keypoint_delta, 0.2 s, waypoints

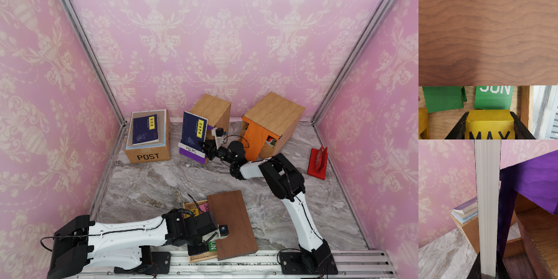R -38 751 597, -87 -5 49, 45 34 83, 10. L -19 827 184, 31 95 6, 18 0 -98, 46. Camera 885, 0 77 63, 100 0 0

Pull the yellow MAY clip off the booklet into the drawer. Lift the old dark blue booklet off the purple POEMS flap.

R501486500507494510497486493 L494501499493499545509500455
